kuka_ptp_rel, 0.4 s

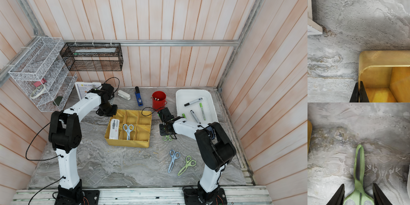R joints 29 102 59 -24 11 22, 352 -144 30, 42 4 -91, 9 -100 0, 44. L joints -14 120 99 -57 -1 -9, 439 199 73, 19 -3 -98, -9 -100 1, 3. Camera -124 -59 878, 64 -1 -77, -1 -100 0

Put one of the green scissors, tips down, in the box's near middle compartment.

R: PTP_REL {A1 -0.02, A2 1.35, A3 -0.80, A4 0.62, A5 0.00, A6 -0.01}
R: GRIP(0.0)
L: GRIP(0.0)
